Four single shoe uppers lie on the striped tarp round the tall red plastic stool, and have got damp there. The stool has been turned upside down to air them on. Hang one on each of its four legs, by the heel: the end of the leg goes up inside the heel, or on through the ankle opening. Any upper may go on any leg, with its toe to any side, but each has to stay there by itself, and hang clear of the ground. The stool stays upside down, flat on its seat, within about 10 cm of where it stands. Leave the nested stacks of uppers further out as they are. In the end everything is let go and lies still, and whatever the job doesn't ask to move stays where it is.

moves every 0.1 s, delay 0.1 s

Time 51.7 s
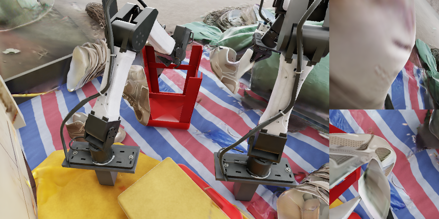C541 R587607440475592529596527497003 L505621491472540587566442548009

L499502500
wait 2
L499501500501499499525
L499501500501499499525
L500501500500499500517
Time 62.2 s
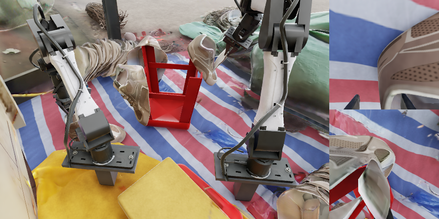C541 R569612463475592531582537456003 L403668434506598483574485435045

R503504508 L501507496497501499500
R503504508 L500505497
R502504506 L499501500
R502504504 L498499502
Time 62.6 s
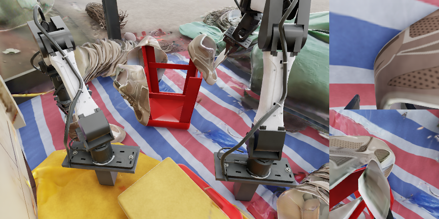C541 R569612464476592531582536455003 L404670433506598481574482435045

R501503502 L499499502501500501460
R501503501 L499499502501500501460
R501502500 L500499501500500500478
R500502500 L502499499499499499493
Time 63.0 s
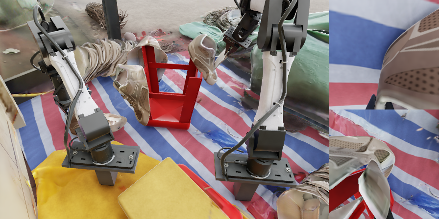C541 R569612465477592531582536455003 L403670433505598482574484434007

L502499499500499499494
L501499501500500499494
L501499501500499500495
hold
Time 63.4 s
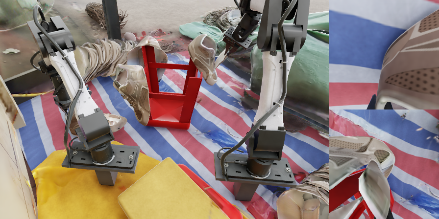C541 R569612465477592531581536454003 L403670433505598481573483434006

hold
hold
hold
hold
hold
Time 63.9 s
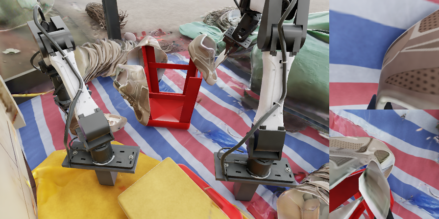C541 R569612465477592531582536454003 L403670433505598481574483435006

L500490501
L500482501
L499479503
L496475507503501502495
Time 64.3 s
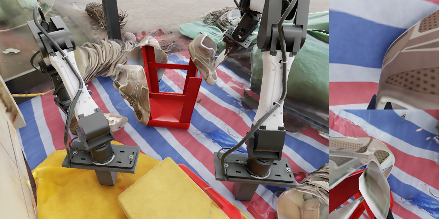C541 R570612465477592531582536454003 L405669431508597477574479436006

L495472508505501502495
L494471509505501503495
L494472510505500503495
L494475509505501503495
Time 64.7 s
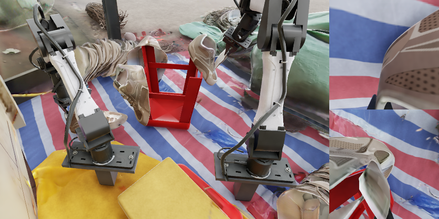C541 R570613465477592531582536454003 L405665431508597477574479436006

L495476508505501503495
L495476508505501503495
L495476508505500503495
L495479508505501503495
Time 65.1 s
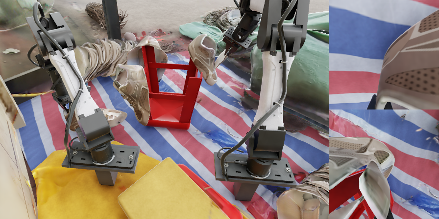C541 R570613465477592531582535454003 L405662431508597477574479436006

L495482508505501503495
L496483507504501502495
L496484507504501502495
L495484508505501503495
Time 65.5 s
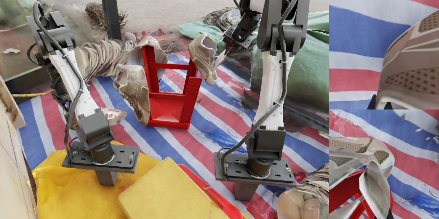C541 R570613465477592531582535454003 L404662431508597477574479436006

L495485508505501503495
L496487506504501502495
L498493504
L499498502
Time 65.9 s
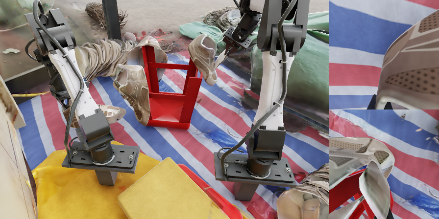C541 R570613465477592531582535454003 L403658433506598481574483435006

hold
hold
R500500499500500500520 L499492500502504501495
R500500499500500500520 L498484500503508503495
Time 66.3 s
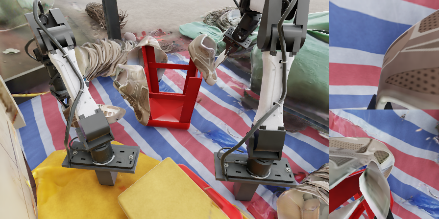C541 R570613465477592531582535454009 L403658433505598481573483434006

R500500499500500500513 L498470500506513504495
R502500500 L500463497506518505495
R503500500 L502474495503515504495
R503499500 L504476495503516504495
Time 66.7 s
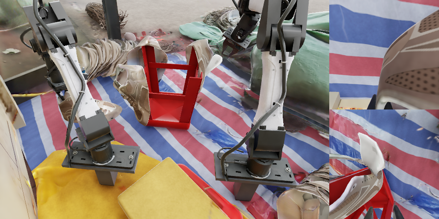C541 R569613465477592531582535455022 L402644436498600492564495424006

R503499500 L507476493502517504495
R503499500 L507477493501516504495
R507494499 L508471497503516505495
R510488498 L512470497502517505495
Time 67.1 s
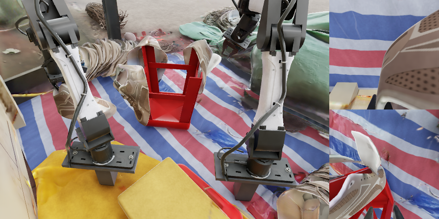C541 R569613465477592531582535455022 L401634436492600500553504415006

R511485498 L515473497501517504495
R513471498 L519466499503519504495
R513460498504499500500 L523459501504521505495
R512459498505499500500 L524457503505521505495
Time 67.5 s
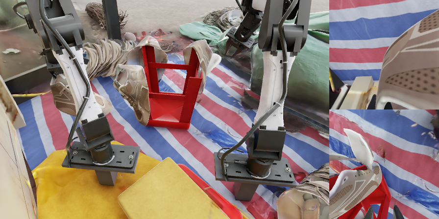C541 R572609461477594527581533452022 L406620436487599508537512408006

R510462499506498500500 L523459506506519504495
R508465498505498500500 L521463508507517504495
R505470500505498499500 L515476506504512502495
R504471498506499499500 L517476506504512502495
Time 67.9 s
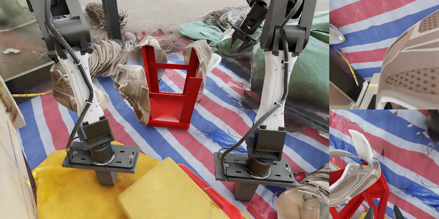C541 R575602460477593528582534453022 L412606437485597519519522404006

R503473493505499500500 L519473506504512502495
R504470489505499500500 L524467507506514503495
R503468491506499499500 L518472507506511502495
R501455479509500499500 L525466506507514503495
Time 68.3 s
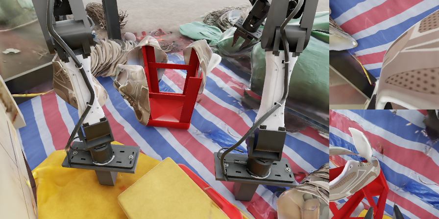C541 R576601458477594525581533452022 L418596439485595527507528404006

R499445466511500499500 L533460505507517503495
R496439449512500498539 L546453506510521504495
R494441440512500498539 L551450505512521505495
R494453445510500499518 L549462502510519505495
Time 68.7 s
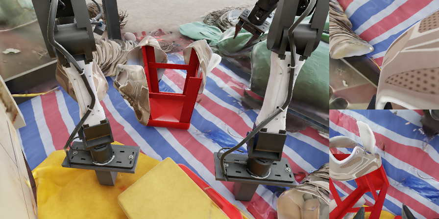C541 R574586445478591534582536455060 L431581439488591540486538408006

R494464452508501499500 L543475501507515504495
R495472458507501499500 L539484500505513504495
R497481469504501500500 L526491501502508503495
R498482475504501500500 L526493499502507504495
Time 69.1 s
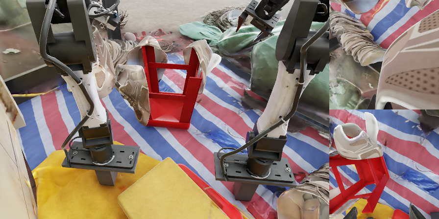C541 R573577431479589541582538458060 L446572438493586550469546417006

R498484477504501500500 L530493498503507505495
R497485475504501500500 L537492496504508505495
R498485479504501500500 L525496497503504503495
R499487485503501500500 L524501497503503503495
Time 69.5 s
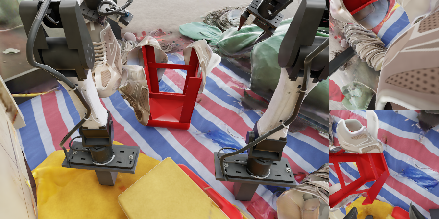C541 R572574426480588543582539459060 L458567436497582557456550425006

R499492491 L529505497502503504495
R500494494 L537506495502505504495
R500494494 L525507497501502503495
R500494494 L523508497502501503495
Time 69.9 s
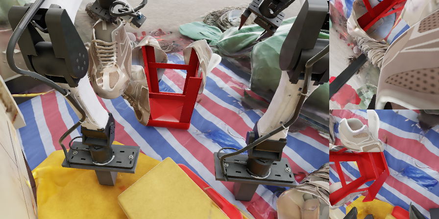C541 R572574425480588543582539459060 L469565433502579561447552433006

R500494494 L527510496502501504495
R500494495 L535511493503503505495
R500494496 L524510496502500504495
R500497498 L523511496503499504495
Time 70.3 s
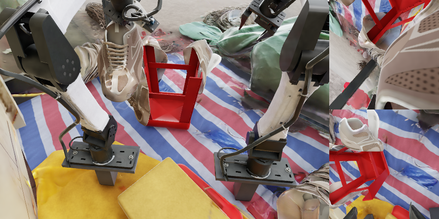C541 R572572424480588544582540459060 L481565429505577564439553441006

L527512495504501505495
L534513492505503505495
L523512496504500504495
L522513496505499504495
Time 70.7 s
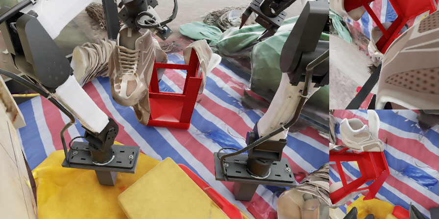C541 R572572423480587544582540459060 L492567425510574567433554450006

L527515494506500505495
L534517490507502505495
L523515495505499504495
L522517496506498504495
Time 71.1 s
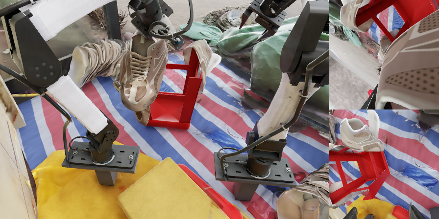C541 R572572423480587544582540459060 L502569421514570570428556459006

L526519495508500505495
L533524491508502506495
L523521495506499506495
L523524497507499505495
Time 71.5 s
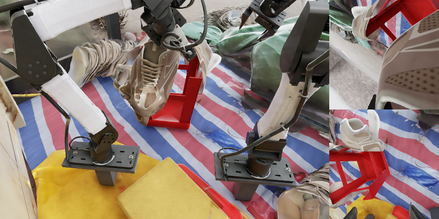C541 R572572423480587544582540459060 L512573416518565574424557469006

L527527497508500505495
L532532493509502507495
L523528495507500507495
L520528496508499507495
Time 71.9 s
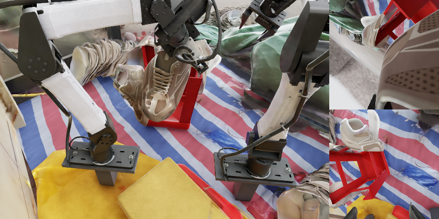C541 R572572423480587544582540459060 L522578413523560577422558478006

L519526498508499506495
L519528497508500506495
L515528498507500507495
L512524498507500507495
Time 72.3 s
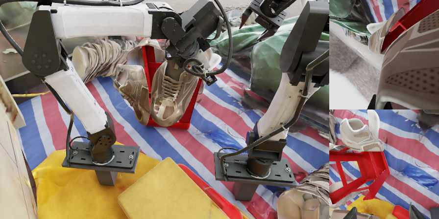C541 R572572423480587544582540459060 L529583411526554580421560484006

L507519500506499507495
L505519500505499507495
L505519501505499507495
L506520500505499507495
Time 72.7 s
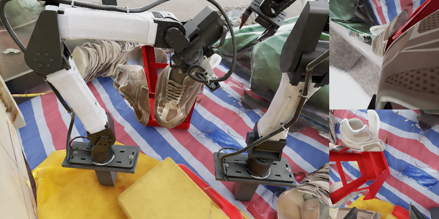C541 R572572423480587544582540459060 L532585411527551581421560488006

L505521500505499507495
L505520500505499507495
L505519500505499507495
L504518500504499507495
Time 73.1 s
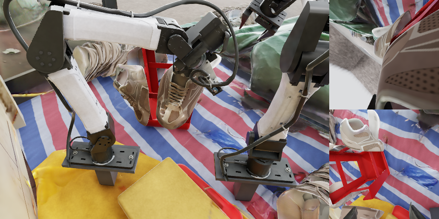C541 R572572423480587544582540459060 L534587410528549582420560491006

L501517500503498506495
L500515501503498506495
L500514501503498505495
L500514501503498505496
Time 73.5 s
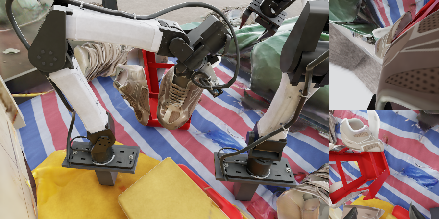C541 R572572423480587544582540459060 L534588410528549583420559492006

L499515501502498506495
L499512501502498505495
L499506501502498502495
hold
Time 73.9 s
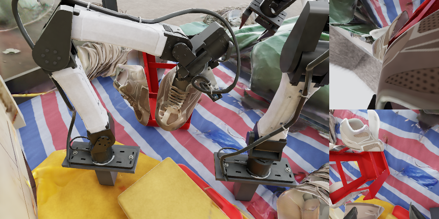C541 R572572423480587544582540459060 L534591410524549584417555492006

hold
hold
hold
hold
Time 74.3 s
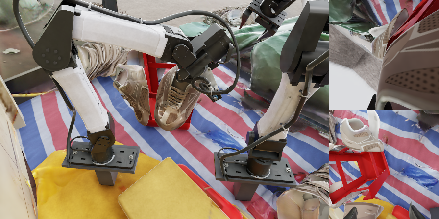C541 R572572423480587544582540459060 L534591410524548585417555492006

L509503507496501499496
L517505514492501497496
L523511516492502497496
L522510516495501495496
L516506511497502496496
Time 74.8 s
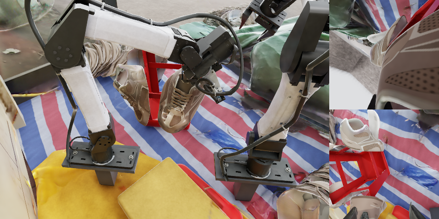C541 R572572423480587544582540459060 L539597414524552582418556489006

L512506509498501498496
L509506509
L508508509
L505505508
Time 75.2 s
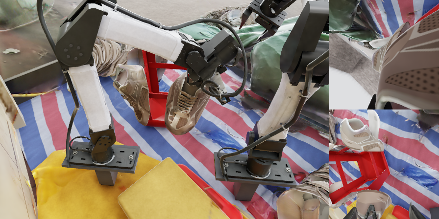C541 R572572423480587544582540459060 L543600415525552581418557489006

L503504508
L503505507
L503507508
L503509507
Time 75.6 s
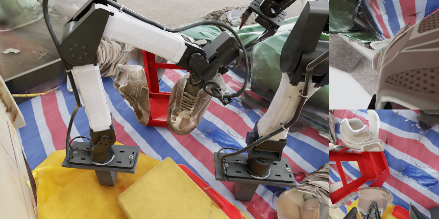C541 R572572423480587544582540459060 L545601416526552582419558489006

L503509507
L501508506
L500506506
L499503505
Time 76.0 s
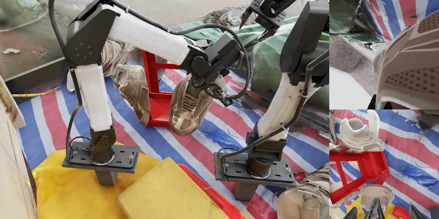C541 R572572423480587544582540459060 L546603417526552582419558489006

L499503504
L499503504
L499503504
L499502503
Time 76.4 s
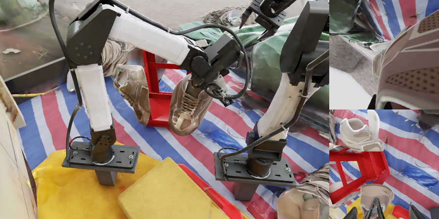C541 R572572423480587544582540459060 L545604418526552581419557489006

L500501502
hold
hold
hold
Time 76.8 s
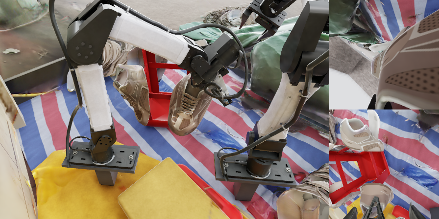C541 R572572423480587544582540459060 L545604418526553581418557489006

hold
L500500500500500500531
L500500500500500500531
L500500500500500500520
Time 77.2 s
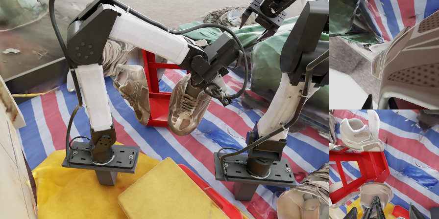C541 R572572423480587544582540459060 L545604418526553581418557489035

hold
hold
hold
L503503495
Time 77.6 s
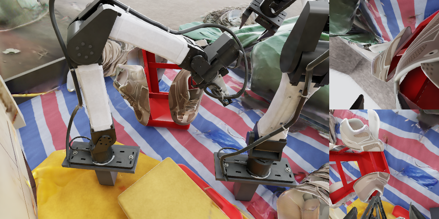C541 R572572423480587544582540459060 L545604418526553581418557489035

L506507490
L507512481
L506515474
L502518467
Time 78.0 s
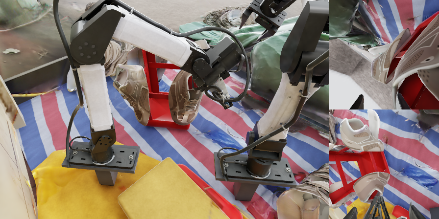C541 R572572423480587544582540459060 L547607415526554580418556490035

L496520466
L490513471499498498500
L487504477499498498500
L484488483499498497500
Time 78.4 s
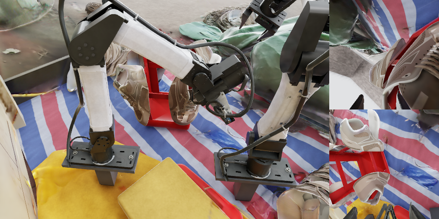C541 R572572423480587544582540459060 L546613405526556579416553490035

L484472486499498495500
L481453486501498494500
L479442484502497493500
L478430484503498491525
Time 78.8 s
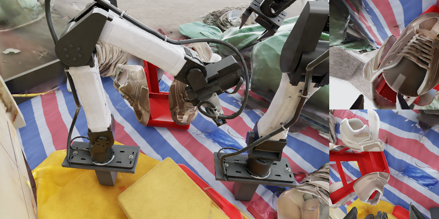C541 R572572423480587544582540459060 L537607401521559578413548488035

L477424485504497489525
L479432488504498489512
L483443491504498489500
L489463494503498491500
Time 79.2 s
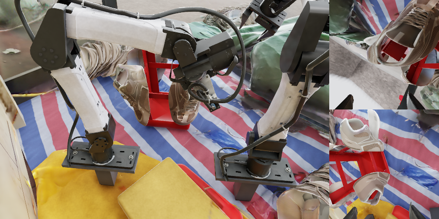C541 R572572423480587544582540459060 L529588397523556580415551489060

L495476496502498492500
L498484497502499494500
L499486497502499494500
L499486497502499495500
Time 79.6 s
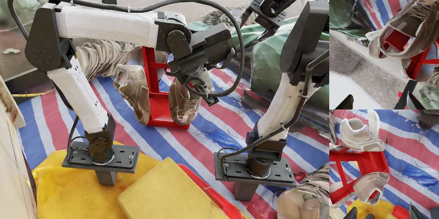C541 R572572423480587544582540459060 L529586397523555580416553488060

L499486497501499495500
L499488499501499495500
L499491500501500496500
L499496500
